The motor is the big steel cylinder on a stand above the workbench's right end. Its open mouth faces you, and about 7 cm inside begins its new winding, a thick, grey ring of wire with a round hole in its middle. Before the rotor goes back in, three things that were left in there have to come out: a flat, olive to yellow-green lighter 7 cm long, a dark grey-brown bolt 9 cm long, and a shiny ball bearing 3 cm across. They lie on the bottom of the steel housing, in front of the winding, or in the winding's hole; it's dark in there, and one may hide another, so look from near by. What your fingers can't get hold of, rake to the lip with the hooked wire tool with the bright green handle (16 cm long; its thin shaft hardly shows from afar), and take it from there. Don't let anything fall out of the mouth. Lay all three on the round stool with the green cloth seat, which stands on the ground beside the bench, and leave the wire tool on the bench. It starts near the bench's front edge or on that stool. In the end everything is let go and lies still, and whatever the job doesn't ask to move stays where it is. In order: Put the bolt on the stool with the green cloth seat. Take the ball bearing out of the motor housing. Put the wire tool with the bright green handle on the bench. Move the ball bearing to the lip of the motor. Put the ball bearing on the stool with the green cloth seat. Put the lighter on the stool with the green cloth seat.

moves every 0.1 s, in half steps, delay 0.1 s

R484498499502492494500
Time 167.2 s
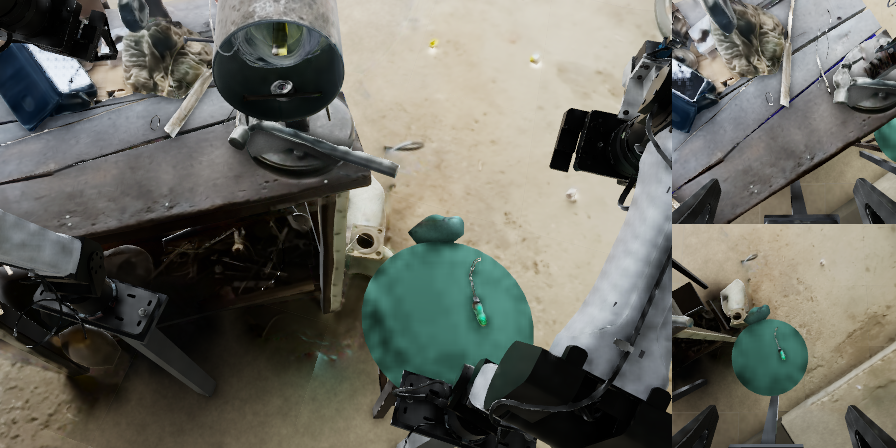C561 R577620341515588546596499471095 L407621391513589544595501470095

R468494498505486488500
R446488494508476478490
R432478493514468473490
R430474493516466467489
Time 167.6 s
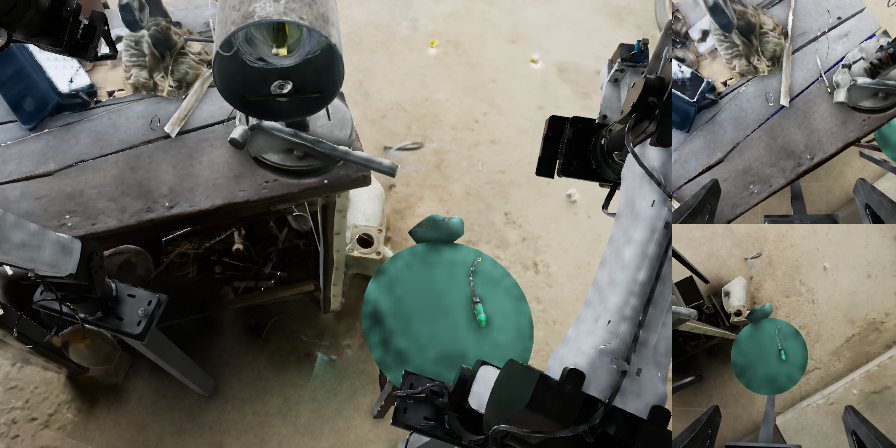C561 R568620340515586549598494482085 L407621391513589544595501470095

R432476495516466465494
R436478498514466465491
R440480500514468465493
R442478500515470463490
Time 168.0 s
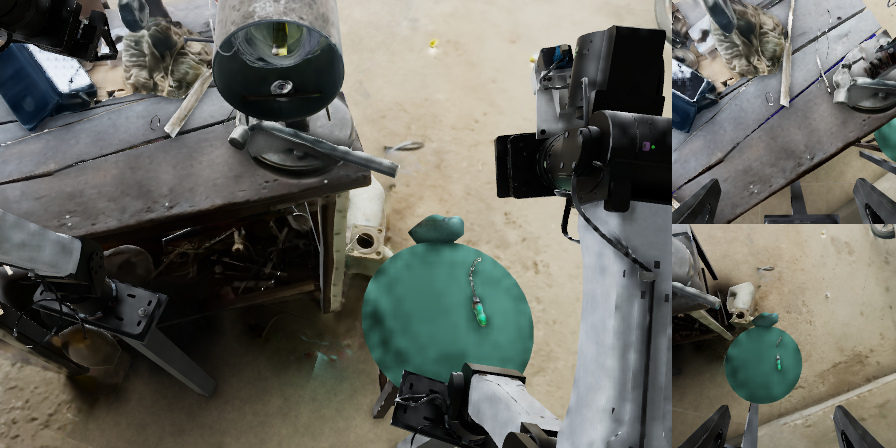C561 R552617339515579559597477507072 L407621391513589544595501470095

R440478500517472463493
R442476500519474463491
R446476500520476465494
R448474500520478467490
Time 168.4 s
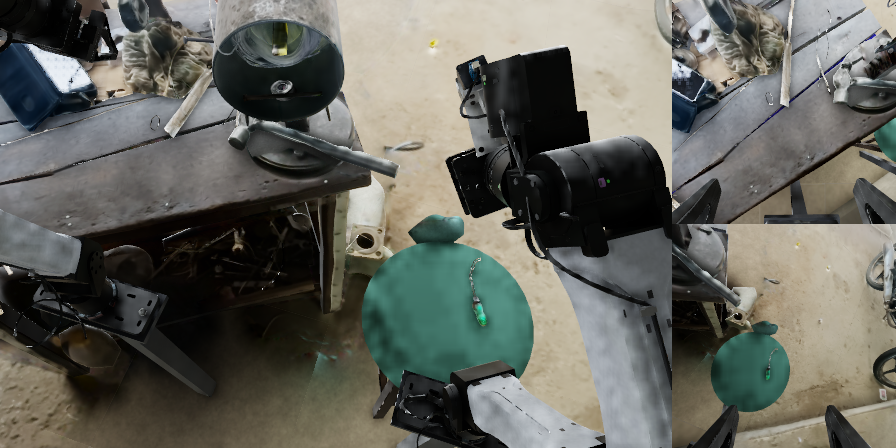C561 R540615338513574566588461526062 L407621391513589544595501470095

R448472500520478467493
R446472500522478467490
R444474502520478467494
R442476504520478467491
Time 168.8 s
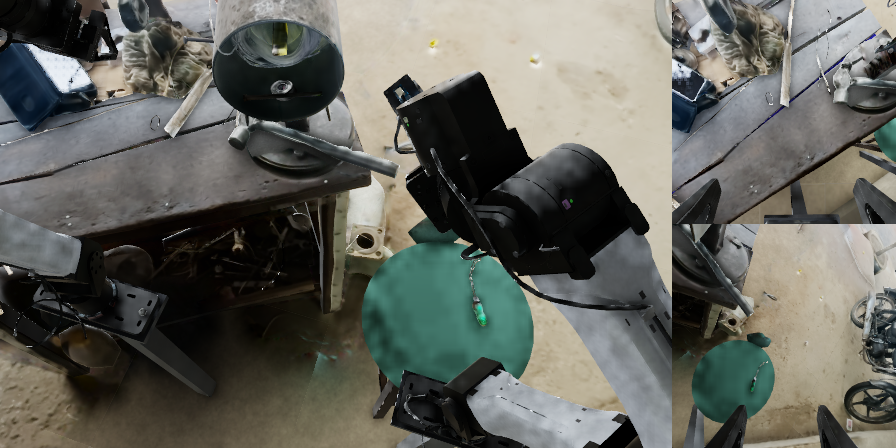C561 R527612336510566574574445539050 L407621391513589544595501470095

R441476506520478467494
R439472508522478467491
R439468510524476468494
R435466513526474468492
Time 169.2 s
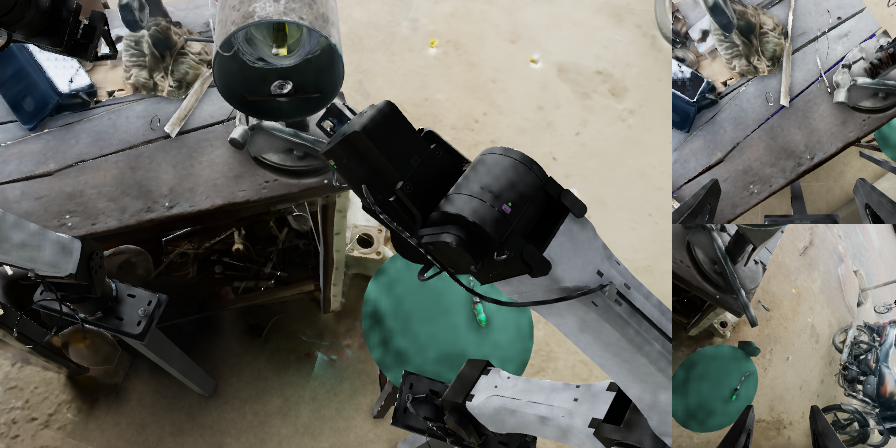C561 R514612336507559580553430547038 L407621391513589544595501470095

R433464515526474468495
R428464519528474466493
R424466523528472466495
R424466527530474466494
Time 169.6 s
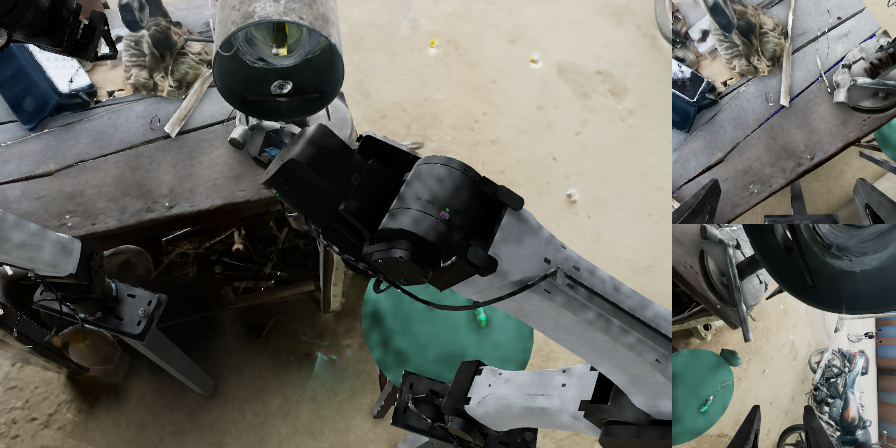C561 R503611337502552586534419548031 L407621391513589544595501470095

R428468529530476466500
R448476524526484474500
R452480523522486475500
R458480521521486479500
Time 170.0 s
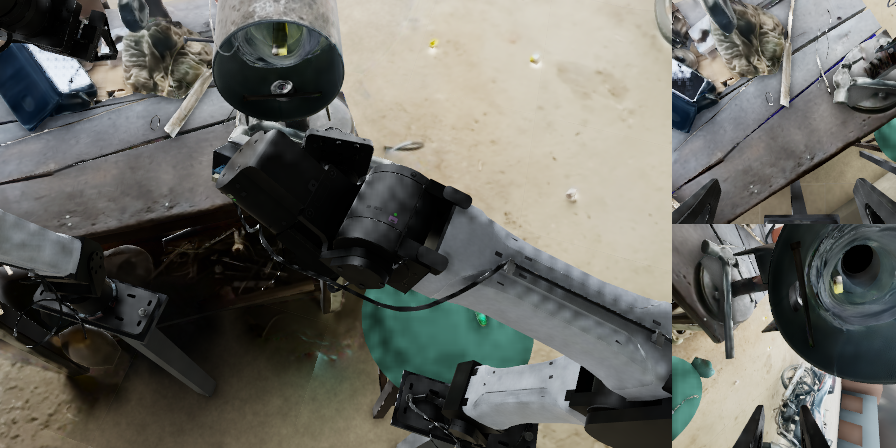C561 R493609341499543590517411542027 L407621391513589544595501470095

R457480519519486479500
R461486517517488481500
R471486512515494487500
R475488510513496491495
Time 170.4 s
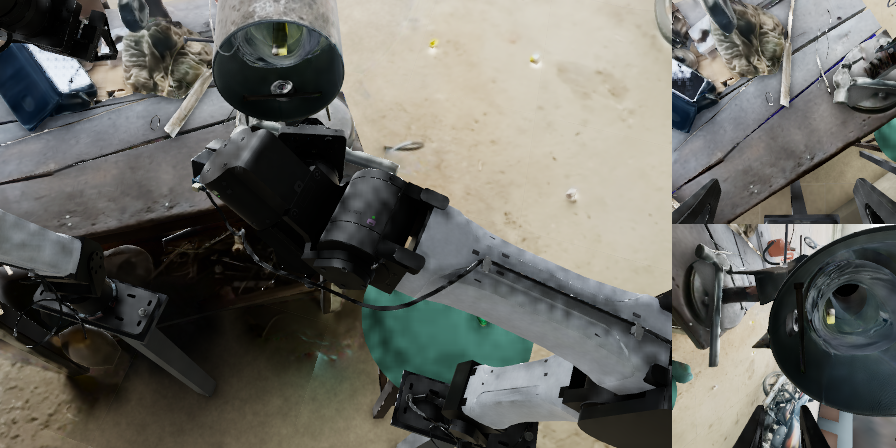C561 R488608343495537593506407538027 L407621391513589544595501470095

R479488509513496491495
R479488509511496491500
R479490507511496491500
R477492508511496491500
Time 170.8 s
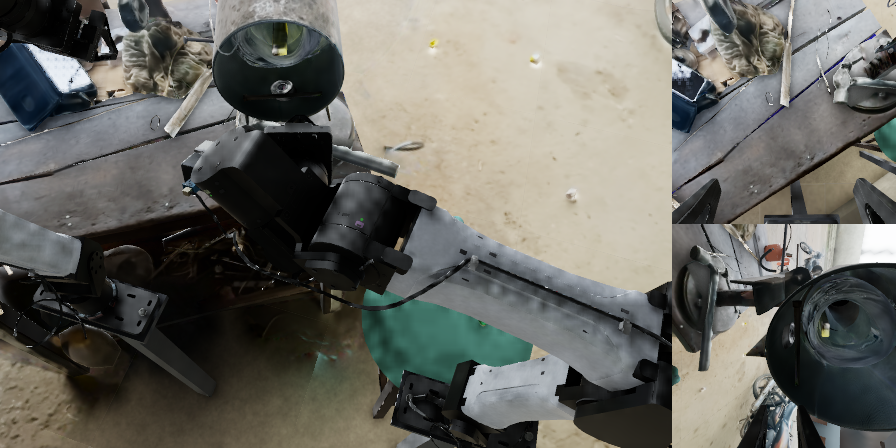C561 R484607344494534594500406534023 L407621391513589544595501470095

R479492507511496493500
R486492505508498495500
R490492503506500496500
R494492502
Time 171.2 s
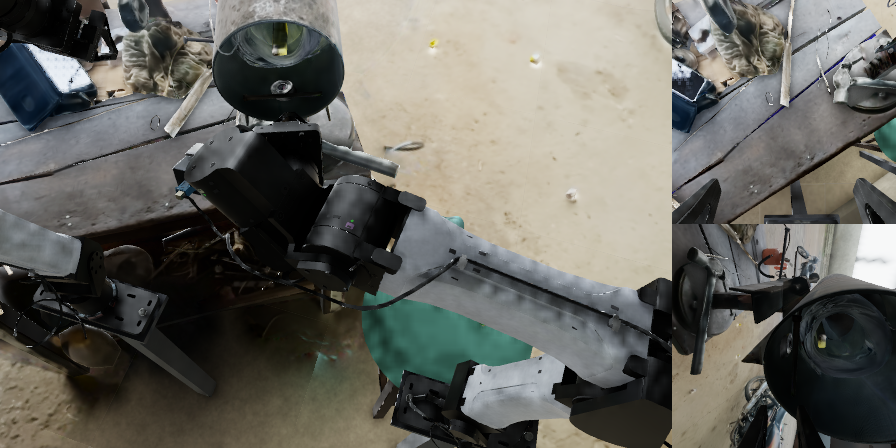C561 R483607345493533594496405532023 L407621391513589544595501470095

R496494502
R496492502
R498492500
R498492500
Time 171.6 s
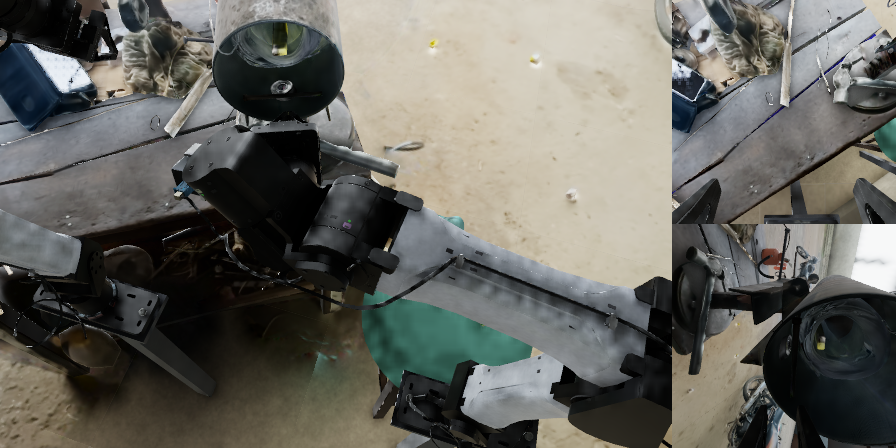C561 R482607345493532595496405532023 L407621391513589544595501470095

R498494500
hold
hold
hold
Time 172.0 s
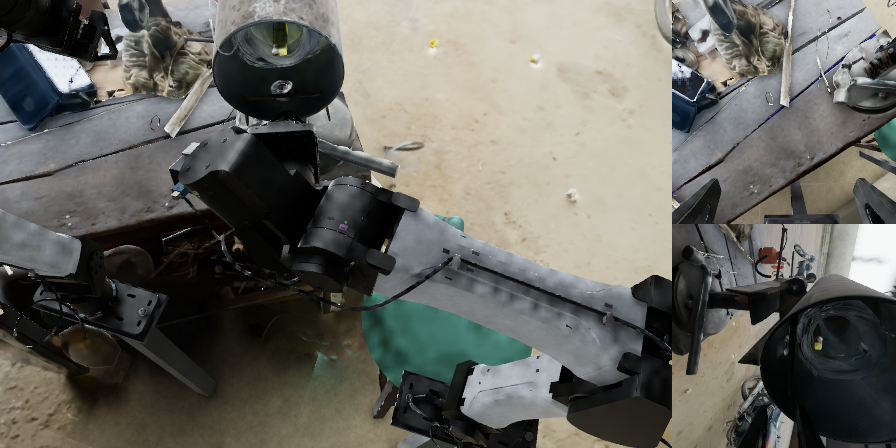C561 R482607345494531595496405531023 L407621391513589544595501470095

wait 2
R495500516506498502500
R490502531510498503500
R489508543510498503500
R489508545510496503500
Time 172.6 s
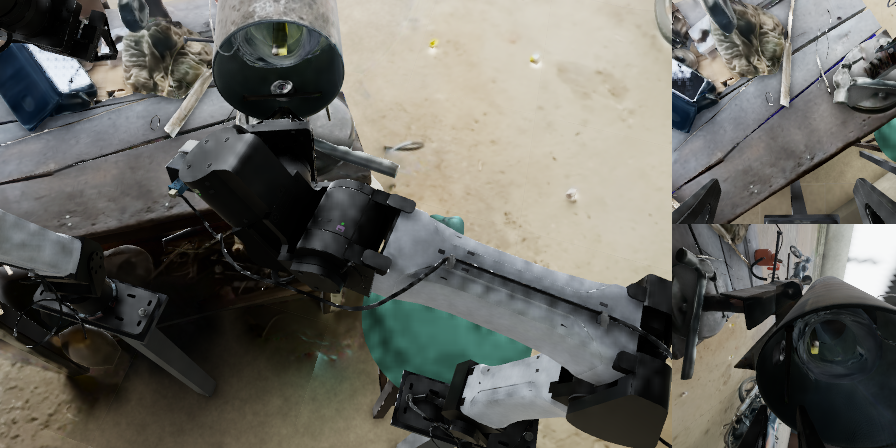C561 R481607348494527596496404527023 L407621391513589544595501470095

R486504533506494502500
R482508527504492502500
R484508525502492500500
R488512527
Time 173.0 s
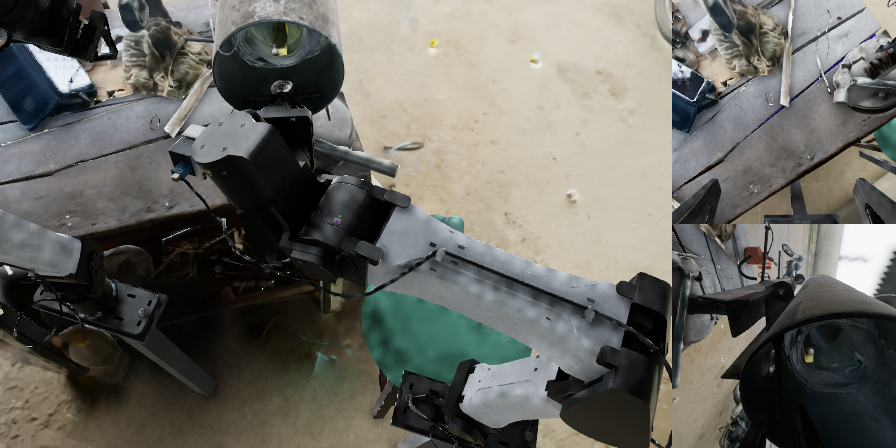C561 R480606353494523597498403523023 L407621391513589544595501470095

R489514519
R489516517
R489516517
R492516522
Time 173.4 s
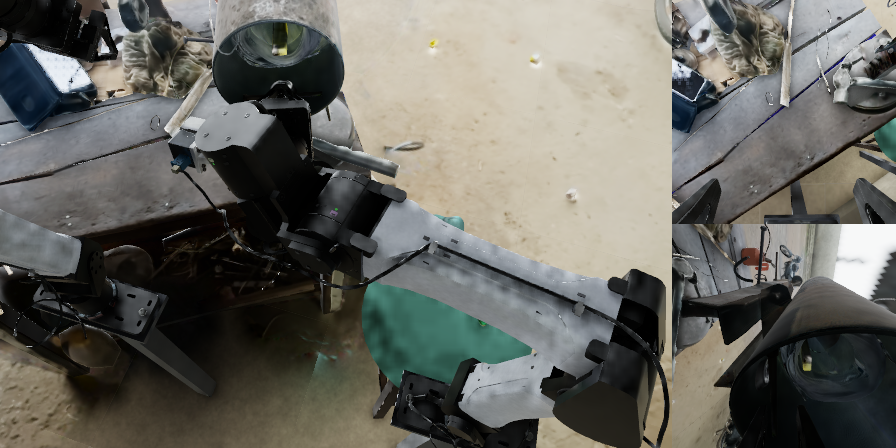C561 R480606355493522597497403522023 L407621391513589544595501470095

R492516522
R493514516
R491512507
R492510503
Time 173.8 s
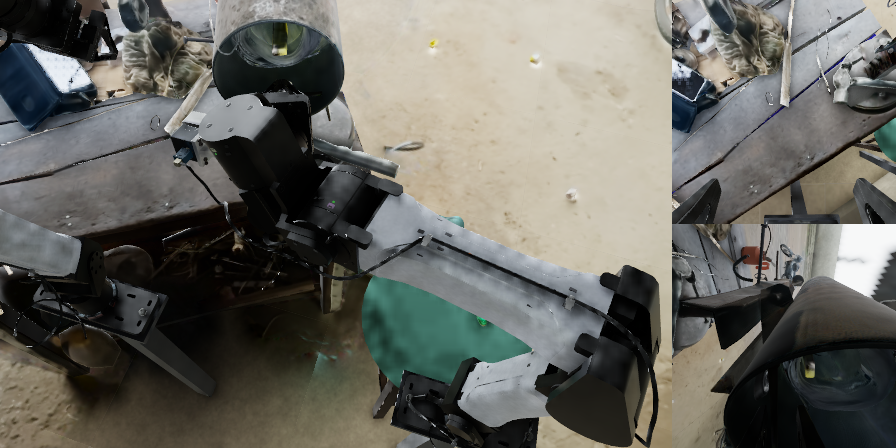C561 R480607358493523597497403522023 L407621391513589544595501470095

R494510504
R494512504
R494512504
R496510504
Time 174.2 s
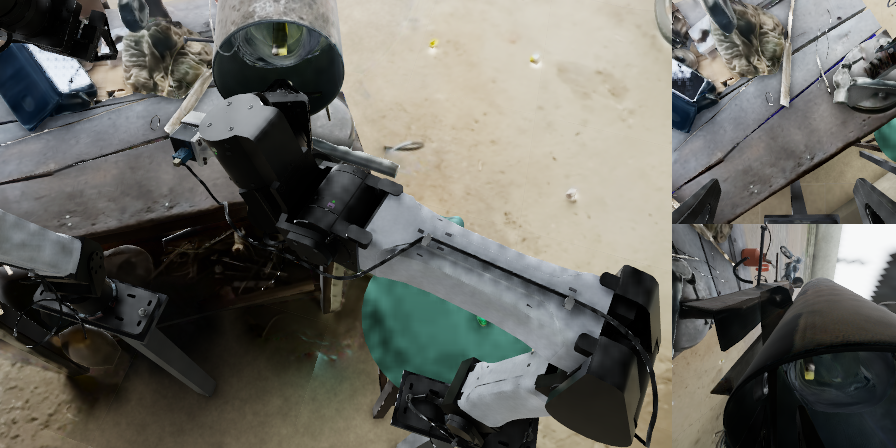C561 R479607358492523597497403523023 L407621391513589544595501470095

R498510504
R498508502
R498506500
hold
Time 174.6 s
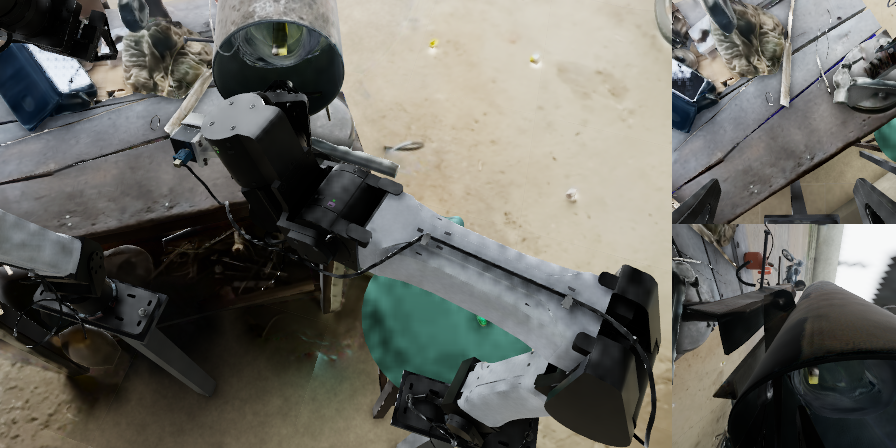C561 R479608358491524597496403524023 L407621391513589544595501470095

hold
hold
hold
R500500500502502500477
R502500500502502500477
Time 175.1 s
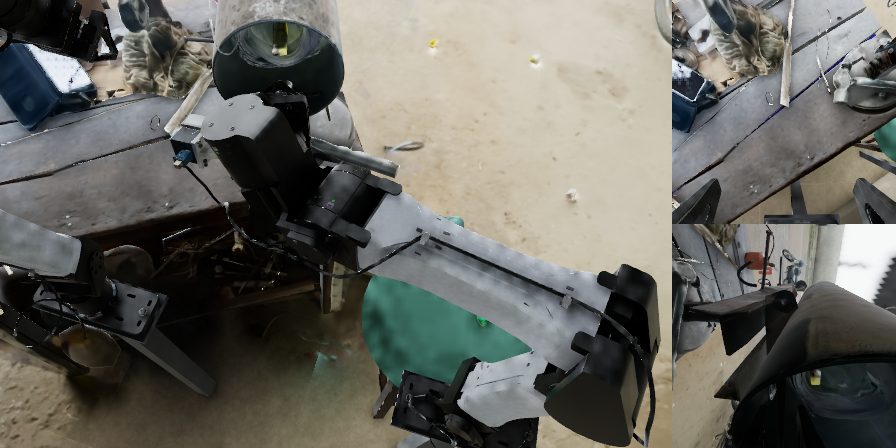C561 R479608358491524597496403524007 L407621391513589544595501470095

R502498500502502500493
R504498500
R504498500
R504498500
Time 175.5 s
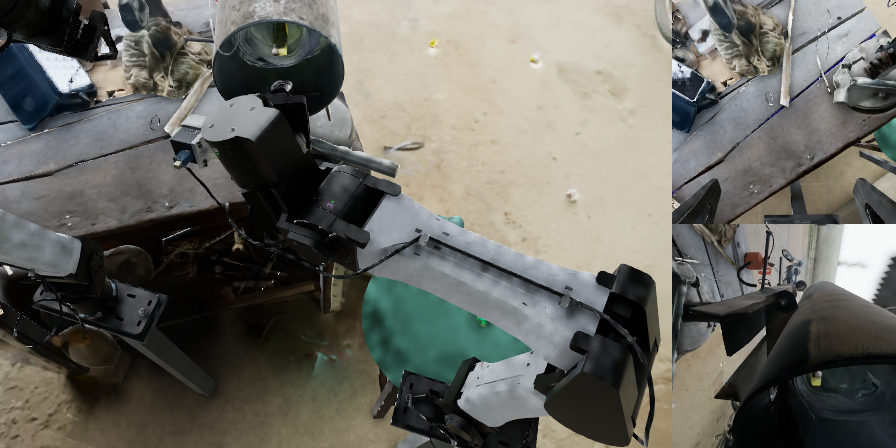C561 R479608358491523597497403523005 L407621391513589544595501470095

R505486488
R506472476
R506472468
R507472464
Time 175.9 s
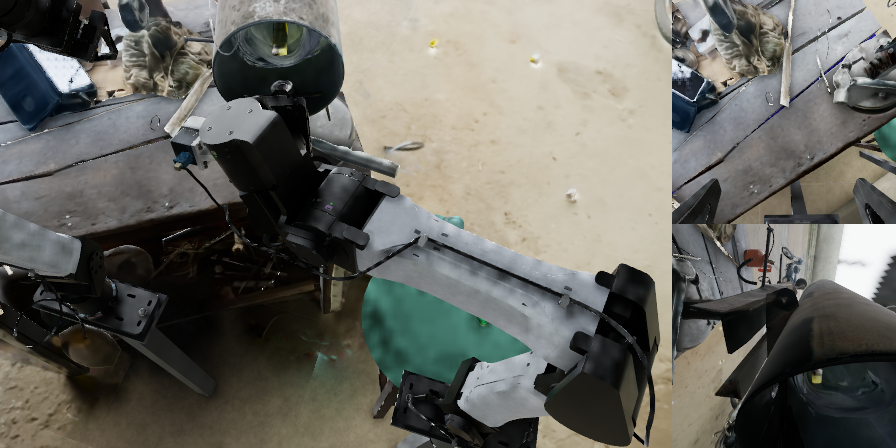C561 R479608357493523597495403523005 L407621391513589544595501470095

R508474467
R510474469500498506496
R512476471499500508496
R512476473499500508496
